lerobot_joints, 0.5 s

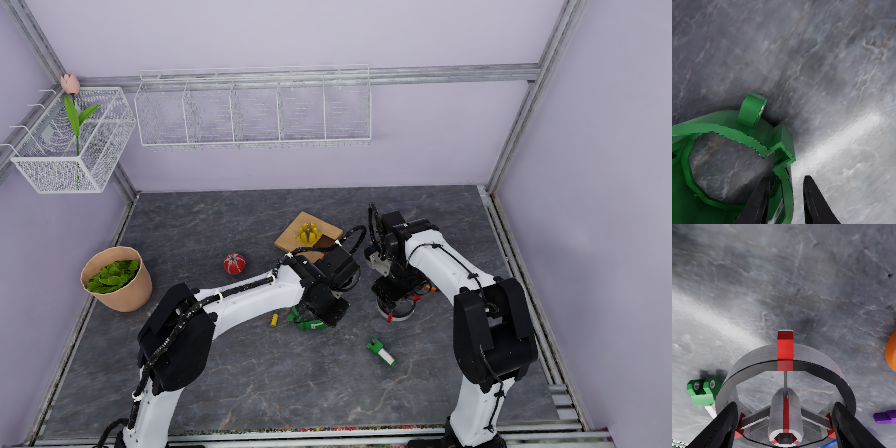R joints 17 104 79 -65 0 -19, 319 -209 76, 0 0 -100, 57 -82 0, 68. L joints -51 122 95 -48 -4 -11, 305 -51 43, 20 -16 -97, -62 -79 0, 26. Camera -106 -60 888, 63 -1 -78, -2 -100 -1
{"right_j1.pos": 16.8, "right_j2.pos": 103.7, "right_j3.pos": 79.2, "right_j4.pos": -64.9, "right_j5.pos": 0.3, "right_j6.pos": -18.7, "right_grip.pos": 73, "left_j1.pos": -50.8, "left_j2.pos": 122.2, "left_j3.pos": 95.3, "left_j4.pos": -48.2, "left_j5.pos": -3.7, "left_j6.pos": -11.3, "left_grip.pos": 27}

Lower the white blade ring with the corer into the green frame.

{"right_j1.pos": 23.4, "right_j2.pos": 107.2, "right_j3.pos": 84.9, "right_j4.pos": -68.1, "right_j5.pos": 0.1, "right_j6.pos": -8.2, "right_grip.pos": 82, "left_j1.pos": -44.0, "left_j2.pos": 112.4, "left_j3.pos": 90.5, "left_j4.pos": -47.1, "left_j5.pos": -0.6, "left_j6.pos": -6.7, "left_grip.pos": 48}
